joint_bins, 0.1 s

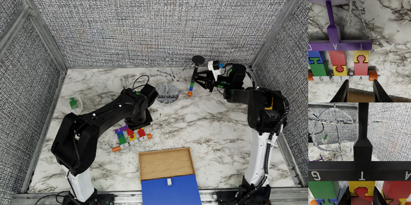R joints -3 132 82 45 -75 -5, 526 -170 155, 31 95 -4, 95 -32 -1, 30. L joints -35 106 81 -59 -4 -56, 303 107 81, 11 2 -99, 36 -93 2, 36. Camera -92 49 844, 57 -1 -82, -2 -100 0

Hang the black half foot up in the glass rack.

129 127 127 129 129 128 0 128 128 128 128 128 128 96
